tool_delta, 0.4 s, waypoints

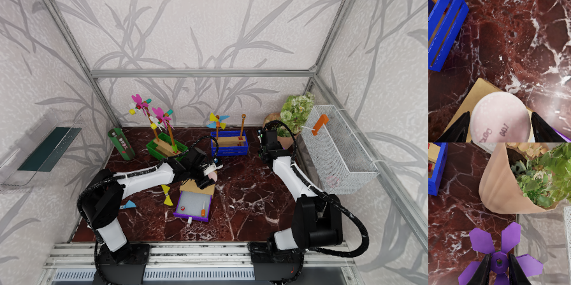R 275 684 526, 37 66 65, 82 -56 10, 21. L -22 762 436, 52 79 32, 39 12 -91, 67. Camera 878, 0 76 65, 100 0 0

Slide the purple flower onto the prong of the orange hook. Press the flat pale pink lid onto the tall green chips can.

R566597418464494449479 L393414404536484468460
